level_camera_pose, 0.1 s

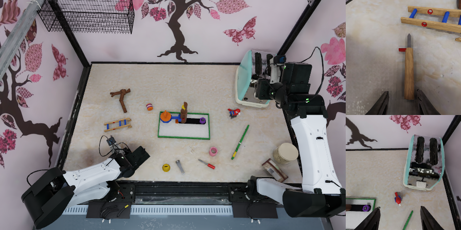R 345 590 459, 0 65 76, 100 1 -1, 56. L -251 896 292, -43 69 58, 82 3 58, 40. Camera 918, 0 87 49, 100 0 0
R586647365500565576600501499056 L437724323457569558582503558040

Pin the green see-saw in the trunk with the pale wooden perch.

R586647365500565576600501499057 L439725325460570559583500556040
